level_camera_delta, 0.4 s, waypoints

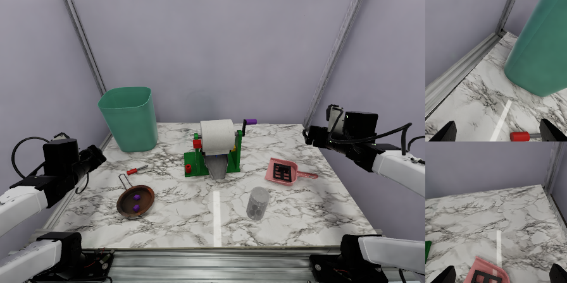R 393 411 547, -6 42 91, 99 16 0, 83. L -439 471 472, -29 43 86, 82 -34 45, 74. Camera 636, 1 64 77, 100 -1 0

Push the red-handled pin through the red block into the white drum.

R438477515500440461477 L527527525453549536462
